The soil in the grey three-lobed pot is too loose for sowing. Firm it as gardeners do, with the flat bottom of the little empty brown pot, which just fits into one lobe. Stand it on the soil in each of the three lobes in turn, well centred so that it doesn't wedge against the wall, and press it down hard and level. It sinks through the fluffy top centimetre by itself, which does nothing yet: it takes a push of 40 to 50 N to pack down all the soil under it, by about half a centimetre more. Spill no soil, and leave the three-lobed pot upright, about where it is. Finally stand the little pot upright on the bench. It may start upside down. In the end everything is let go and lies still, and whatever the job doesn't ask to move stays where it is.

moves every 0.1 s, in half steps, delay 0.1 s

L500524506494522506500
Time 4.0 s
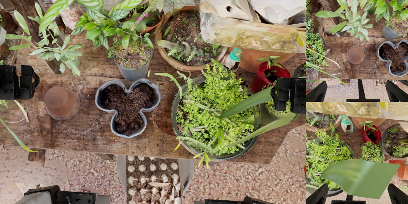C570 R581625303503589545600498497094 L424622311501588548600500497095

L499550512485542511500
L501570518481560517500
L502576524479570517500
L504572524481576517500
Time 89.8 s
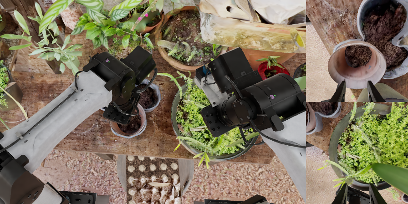C570 R540645294493598517589498546035 L480666300500600500536500593036

L479502448533498486500
L506540504523494492500
L516580527512494497500
L520586533506494498500
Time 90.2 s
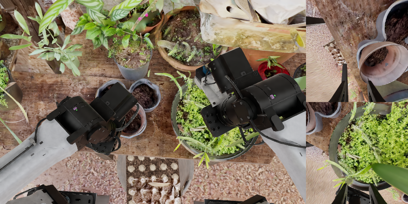C570 R540645294493598517589498546035 L474667288506599513536486592036

L522576534506496498500
L520550531508496497500
L516534525508498497500
L511522521506498498480
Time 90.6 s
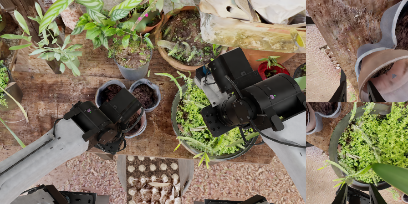C570 R540645294493598517589498546035 L476676291506599514536485592036

L507518515504498500480
L503518512502498502489
L501518510
L499518508
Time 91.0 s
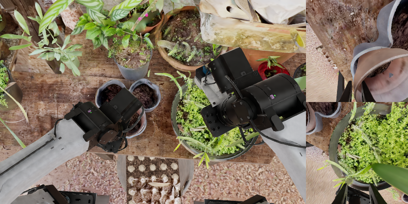C570 R540645294493598517589498546035 L477676292508598516536483592017

L499516508
L500514506500498502484
L498506504500498502484
hold
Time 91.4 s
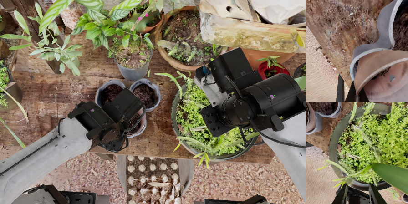C570 R540645294493598517589498546035 L477678292507599516536483592005

hold
L498498502
L498498502
L498470502
L498442502
L496416502
L496404502
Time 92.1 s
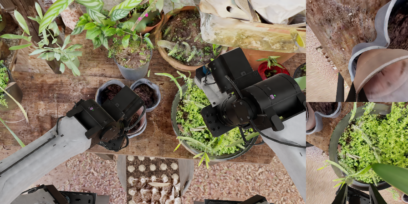C570 R540645294493598517589498546035 L478674293507598516536483592004

L477426518498494502497
L459450537498490502497
L446480556496488504497
L449496567496492504497
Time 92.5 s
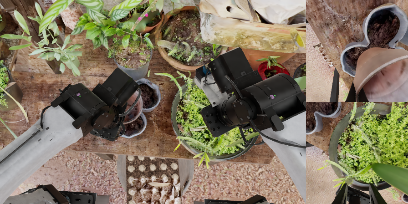C570 R540645294493598517589498546035 L475664299506598518530481594004

L459502565496498500497
L470500562498500498497
L485492549500504494497
L495488540502504494497
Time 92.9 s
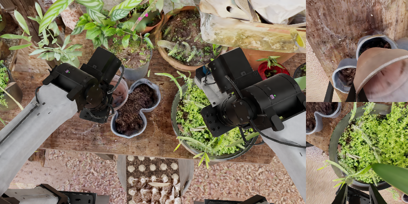C570 R540645294493598517589498546035 L465666309501599515523485596004

L504486524505506492497
L509486515504506494497
L511486509502506494497
L512486507502506494497
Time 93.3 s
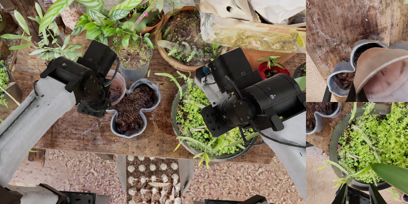C570 R540645294493598517589498546035 L464666312502599515523485596004

L512486507502504494497
L512486507502504494497
L510488505502504494497
L506494502
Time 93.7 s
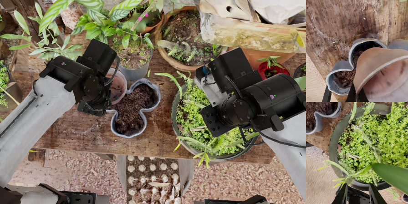C570 R540645294493598517589498546035 L465665313503599516524483596004

L504498500
hold
hold
hold
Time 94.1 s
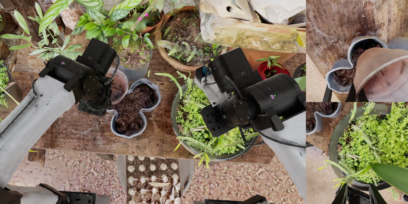C570 R540645294493598517589498546035 L466665313505599516525483595004

hold
L498518498504498502497
L498538496506498502497
L496558494506498504497
L494562494506498504497
L498542502508498503497
L500528506508498501497
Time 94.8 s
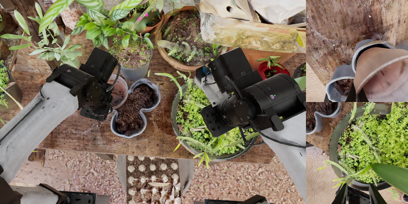C570 R540645294493598517589498546035 L465673311504599515526484595004

L502514504508498501497
L498510500
L496508496
L494506494
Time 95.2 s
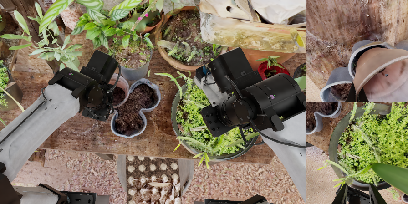C570 R540645294493598517589498546035 L465675313505598518525481595004

L495506492
L495506492
L497504492
L498500496
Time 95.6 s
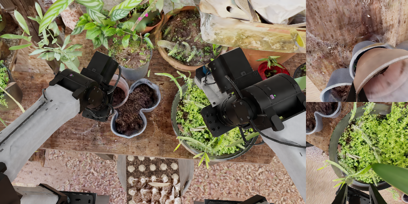C570 R540645294493598517589498546035 L465676313504598518525481595004

hold
hold
hold
hold
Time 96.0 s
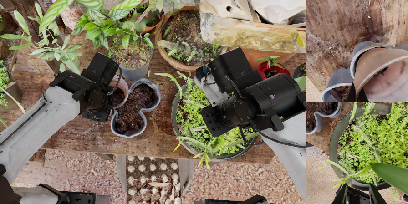C570 R540645294493598517589498546035 L465676312503598519525481595004

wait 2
L502502498
L502502498498500500533
L502502500500500500533
L500500500500500500523
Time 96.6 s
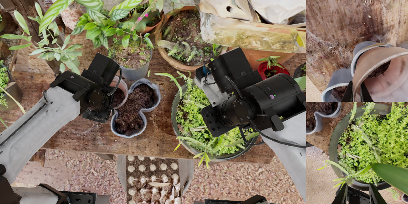C570 R540645294493598517589498546035 L465676312503598519525481595024

L500496500
L496462496496500500500
L492426493494500498500
L494406494494500496500
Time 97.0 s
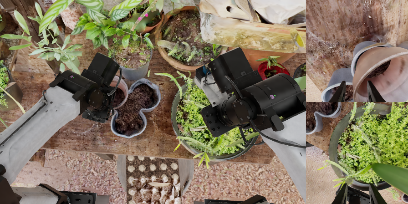C570 R540645294493598517589498546035 L465674312503598518525481595036

L495408490494502496500
L493446491484502501500
L496474500476502504500
L506502530465502508494
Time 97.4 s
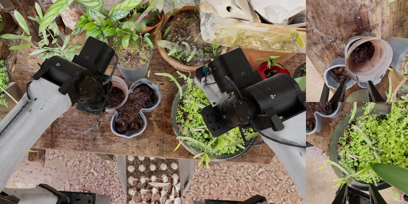C570 R540645294493598517589498546035 L466660314505598520524479595036

L514522553459502509494
L514546553463502508481
L510558537470504506484
L500580506476504502477
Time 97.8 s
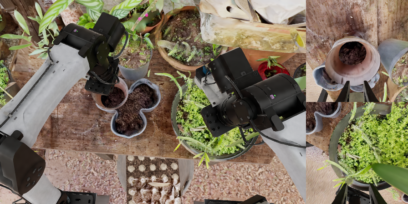C570 R540645294493598517589498546035 L469663324501600507524493597019

L498596500484502499485
L498606498490502497500
L500608504494502498500
L505594512
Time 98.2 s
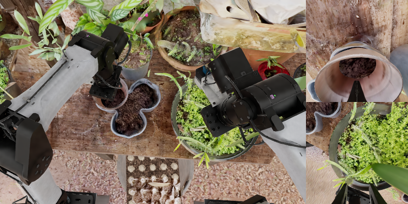C570 R540645294493598517589498546035 L468676323498600499525501597000

L507584517
L505574512
L503568510
L502578506
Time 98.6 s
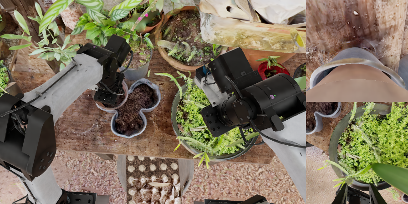C570 R540645294493598517589498546035 L468687324499600500525500597000

L500594504
L500620502494502498500
L500646502492502499500
L502668504490502499500
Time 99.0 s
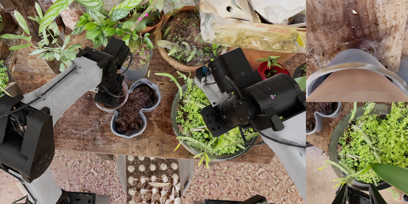C570 R540645294493598517589498546035 L468688324500600503525497597000

L501686508492502499500
L502686506492502499500
L502684506490502499500
L502682506490502499500
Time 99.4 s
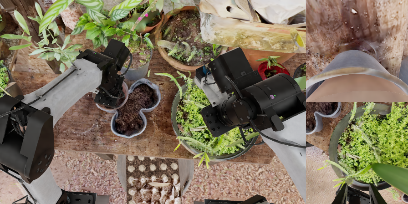C570 R540645294493598517589498546035 L468689324500600504525496597000

L502680506490502499500
L502680506490502499500
L502680506490502499500
L502678506490502499500
L502678506490502499500
L502678506490502499500
L502678506490502499500
L502678506490502499500
L502678506490502499500
L502678506490502499500
L502678506490502499500
L502678506490502499500
L502678506490502499500
L502640506490502499500
L502600506490502499500
L502560506490502499500
L502524506490502499500
L500490502488502499500
L500458500490502499500
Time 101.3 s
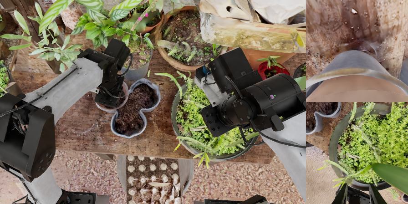C570 R540645294493598517589498546035 L468689324500600503525497597000

L500422502492500499514
L496394494490500499510
L491394485488500499533
L488400475488502501524
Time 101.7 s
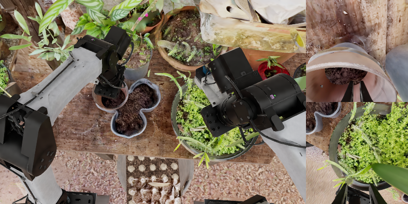C570 R540645294493598517589498546035 L470678328500600504525496597017

L486424471486502501514
L486442473486500501500
L488466475488500501500
L489482479490500499500
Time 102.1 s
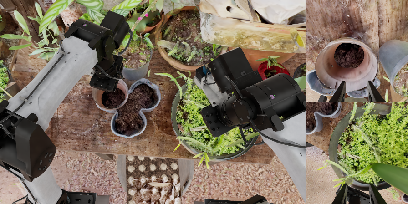C570 R540645294493598517589498546035 L470666327500600503525497597036

L491492483490500499500
L493494489492500499500
L495494492494500498500
L496494494
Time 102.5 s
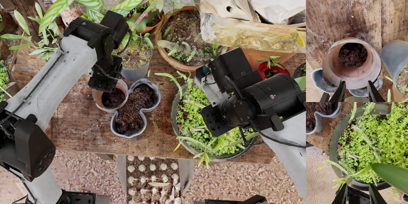C570 R540645294493598517589498546035 L469666325499600500525500597036

L496494496
L498494498
L500496498
hold
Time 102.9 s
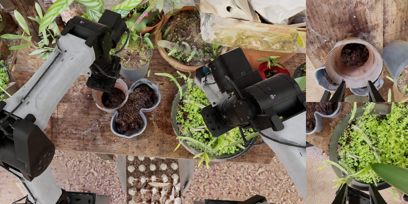C570 R540645294493598517589498546035 L469665325500600499525501597036

hold
hold
hold
L483500457516500497500
L466502413531500492500
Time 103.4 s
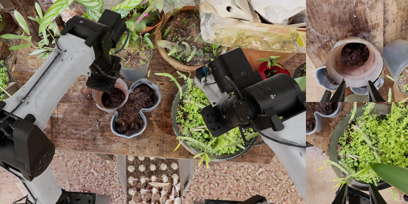C570 R540645294493598517589498546035 L468665324500600499525501597036

L464504409535500492500
L483498453539500491500
L507536513528500494500
L514580533514498499500
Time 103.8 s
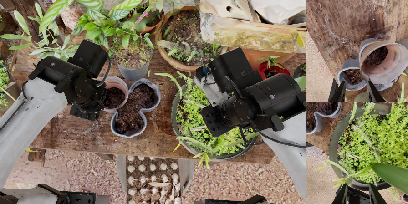C570 R540645294493598517589498546035 L462664308505599511526488596036

L513588539508498503500
L512580537508498503500
L510556533508498503500
L506538526508498503500
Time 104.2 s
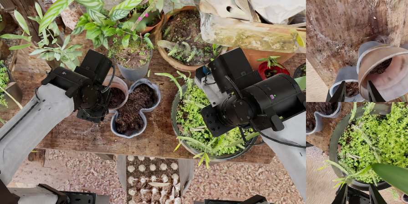C570 R540645294493598517589498546035 L463675310506599513526486596036

L505526520506498502480
L501524512504498502480
L500524506502498504489
L498524504
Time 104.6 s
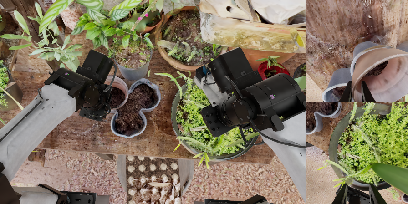C570 R540645294493598517589498546035 L464676313507598516525482595017

L498520504
L498520504
L498518502500498504484
L500510502500498504484
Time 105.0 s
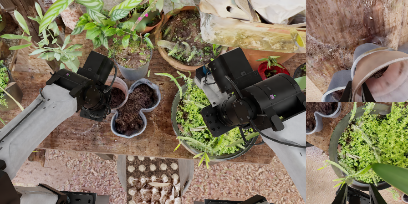C570 R540645294493598517589498546035 L463678313506599516525483595011

hold
L496502498
L494500500
L496498500
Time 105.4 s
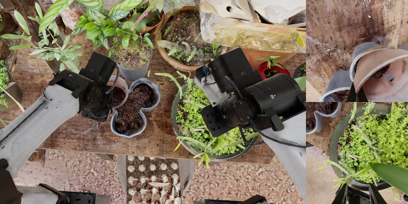C570 R540645294493598517589498546035 L464678313506598517526482595003

L496470498
L496442498
L500416500
L506402500
L534426494
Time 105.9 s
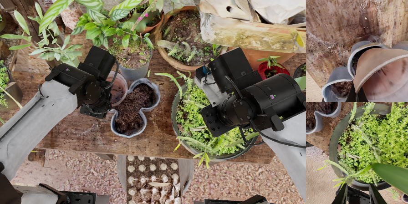C570 R540645294493598517589498546035 L464671314505598518525482595003

L563456486496504500498
L587486486494504500498
L593498490494502500498
L584496498
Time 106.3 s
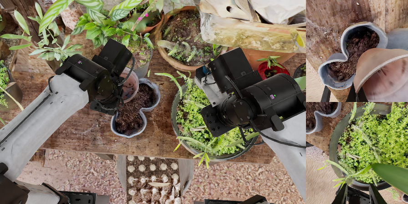C570 R540645294493598517589498546035 L475666314505599516528483594003

L576490503500498498498
L556486504
L540486503
L520486499
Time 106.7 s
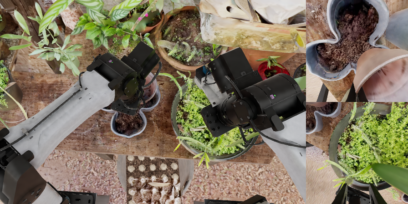C570 R540645294493598517589498546035 L487667314505599515529484594003

L510484499
L504484500
L504482500
L504484500
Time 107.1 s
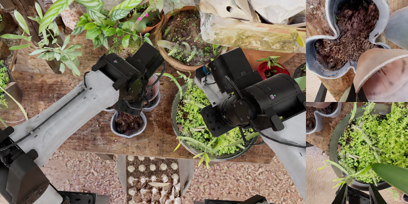C570 R540645294493598517589498546035 L488667314504599515527484595003

L504484500
L504488500
L502492498
L502496496
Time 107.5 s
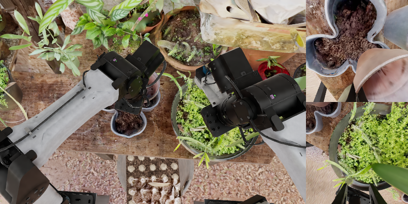C570 R540645294493598517589498546035 L489666314505599516527483595003

hold
hold
hold
hold
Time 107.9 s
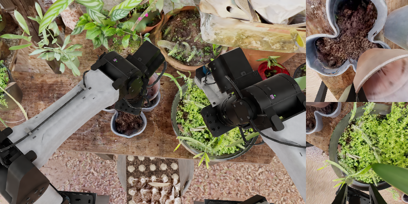C570 R540645294493598517589498546035 L489666314505599516528484595003

L504516500502502502498
L508534499504502504498
L508552499504500504498
L502568500
L498560506
L499546510
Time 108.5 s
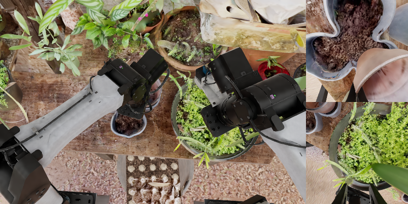C570 R540645294493598517589498546035 L490672312503599516529484594003

L499528510
L497520508
L496516504
L494516502
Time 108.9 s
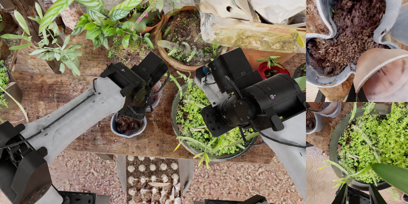C570 R540645294493598517589498546035 L491674313504598517529482594003

L492516501
L492516501
L494512502
L496508502
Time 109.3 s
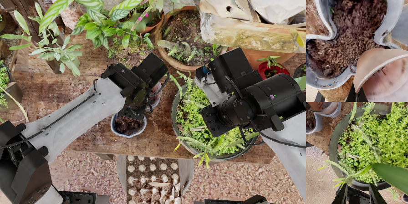C570 R540645294493598517589498546035 L490675313503598517529482594003

L498504502
hold
hold
hold
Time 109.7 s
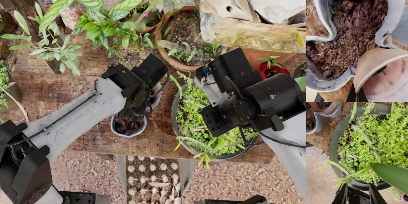C570 R540645294493598517589498546035 L490676314503598518528482594003

L498502500
L496504502
L496504502
L498502502
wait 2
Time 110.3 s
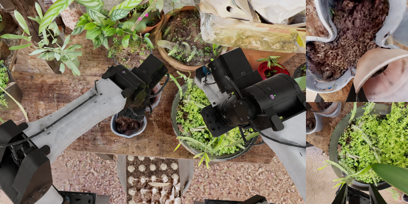C570 R540645294493598517589498546035 L490677313503598517528483594003

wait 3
L496500504
L494500504
L496502502
hold
hold
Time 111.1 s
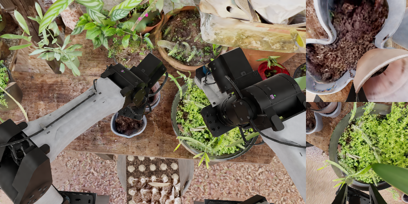C570 R540645294493598517589498546035 L489677314503598517527483595003

hold
hold
L502500498
L504498496
L504498496500502500534
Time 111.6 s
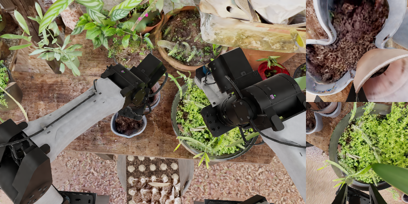C570 R540645294493598517589498546035 L489677314503598517528483594003

L504498498500502500534
L504498498500502500523
L504498498
L504498498
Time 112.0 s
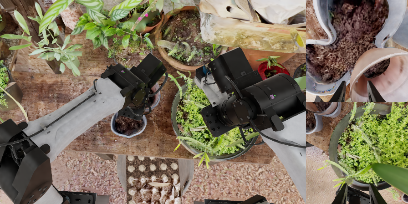C570 R540645294493598517589498546035 L489677314503598517528483594036

hold
L502496498
L502492500
L498458498498500498500
L494422496496500494500
L496406494498500494500
L493410487
L492436493490500499500
